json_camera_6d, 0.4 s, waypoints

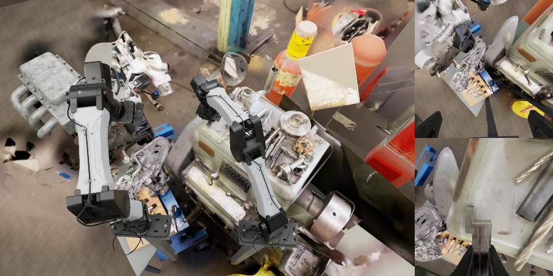R 19 -84 1076, 10 32 94, 92 34 -21, 17. L -261 -71 787, 3 9 100, 100 7 -4, 95. Camera 952, 1 -52 -85
{"right": {"position": [0.019, -0.084, 1.076], "rotation": [0.384, -0.885, 0.261, 0.918, 0.337, -0.208], "gripper": 0.017}, "left": {"position": [-0.261, -0.071, 0.787], "rotation": [0.072, -0.994, 0.087, 0.997, 0.069, -0.038], "gripper": 0.095}}

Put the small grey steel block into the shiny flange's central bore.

{"right": {"position": [0.019, -0.082, 1.081], "rotation": [0.384, -0.884, 0.268, 0.918, 0.335, -0.210], "gripper": 0.000}, "left": {"position": [-0.261, -0.071, 0.787], "rotation": [0.072, -0.994, 0.087, 0.997, 0.069, -0.038], "gripper": 0.095}}
